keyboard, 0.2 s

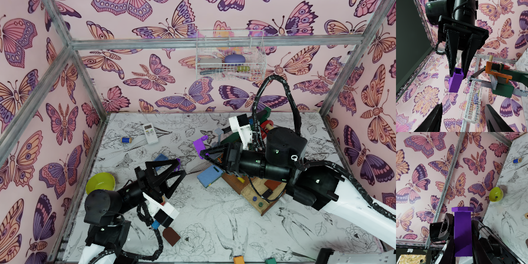R 13 473 317, -93 17 33, 28 90 33, 18. L -59 504 295, 87 -27 41, 28 96 4, 53. Camera 880, -1 77 64, 100 2 0

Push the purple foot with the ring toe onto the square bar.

R> d1 x13 L> d4 r9 w5 i6 q3
